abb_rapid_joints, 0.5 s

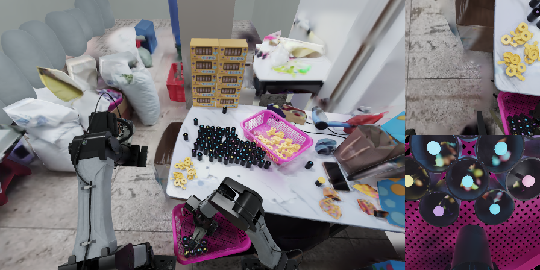R joints 54 125 51 -16 -2 -95, 172 16 -120, -2 3 -100, 53 85 1, 27. L joints 14 76 99 -83 7 12, 276 276 318, 50 1 -87, 0 -100 0, 92. Camera -96 19 846, 68 2 -74, 3 -100 0
T_ROB_R: MoveAbsJ [53.7,124.8,51.3,-16.2,-2.2,-94.5], vmax, fine, tool0;
T_ROB_R: g_MoveTo 27.2;
T_ROB_L: MoveAbsJ [13.9,76.3,98.8,-83.2,6.7,12.0], vmax, fine, tool0;
T_ROB_L: g_MoveTo 92.2;

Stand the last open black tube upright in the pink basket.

T_ROB_R: MoveAbsJ [55.3,129.4,51.3,-13.0,-2.0,-91.9], vmax, fine, tool0;
T_ROB_R: g_MoveTo 16.5;
